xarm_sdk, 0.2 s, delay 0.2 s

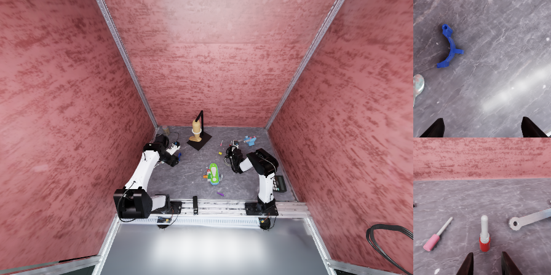R 456 -173 62, 97 1 -25, 1 -100 0, 27. L 256 279 167, 26 -18 -95, -51 -86 2, 74. Camera -130 52 873, 64 0 -77, 1 -100 1
right.set_servo_cartesian([455.8, -172.8, 61.8, -179.5, -75.5, -0.1])
right.set_gripper_position(241)
left.set_servo_cartesian([256.0, 278.5, 166.9, 178.6, -18.8, -30.5])
left.set_gripper_position(675)

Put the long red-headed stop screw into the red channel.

right.set_servo_cartesian([480.1, -170.9, 55.6, -180.6, -75.1, -2.5])
right.set_gripper_position(244)
left.set_servo_cartesian([256.2, 278.5, 167.0, 178.7, -18.8, -30.7])
left.set_gripper_position(677)
